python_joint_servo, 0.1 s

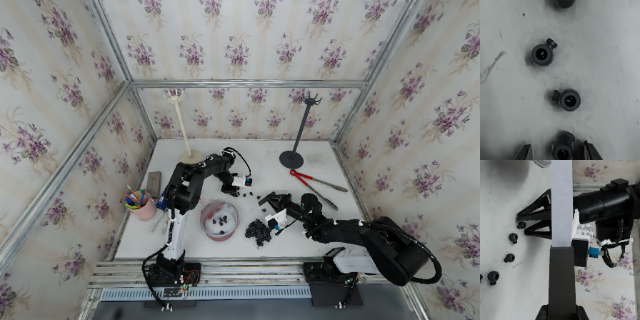R joints 30 76 13 47 -22 -94, 261 -78 126, 59 77 -24, 16 17 97, 17. L joints -24 125 90 -49 24 76, 362 64 15, -8 -41 -91, -98 20 0, 39. Camera -159 62 874, 65 -1 -76, -1 -100 1
right.servo_j([0.520, 1.320, 0.223, 0.829, -0.382, -1.635])
right.gripper.move(0.017)
left.servo_j([-0.426, 2.189, 1.567, -0.847, 0.422, 1.330])
left.gripper.move(0.039)

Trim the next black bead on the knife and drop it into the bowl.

right.gripper.move(0.000)
left.servo_j([-0.426, 2.190, 1.572, -0.866, 0.431, 1.337])
left.gripper.move(0.040)
